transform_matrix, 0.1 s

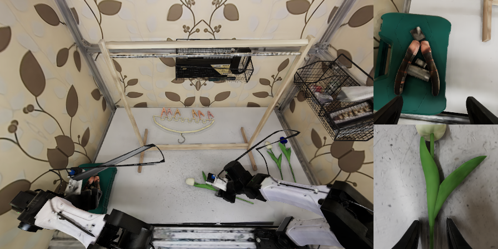R 188 -79 18, 16 47 -87, 94 -33 0, 35. L 129 451 141, 51 5 -86, 11 -99 1, 85. Camera -58 63 802, 64 1 -77, 1 -100 0
right matrix: 0.285 0.945 0.162 0.188 0.819 -0.328 0.471 -0.079 0.498 -0.001 -0.867 0.018; gripper: 0.035
left matrix: 0.850 0.112 0.514 0.129 0.103 -0.994 0.046 0.451 0.516 0.014 -0.856 0.141; gripper: 0.085

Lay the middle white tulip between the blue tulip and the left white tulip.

right matrix: 0.285 0.945 0.163 0.189 0.819 -0.328 0.471 -0.079 0.498 -0.001 -0.867 0.018; gripper: 0.031
left matrix: 0.851 0.111 0.513 0.129 0.102 -0.994 0.046 0.451 0.515 0.013 -0.857 0.141
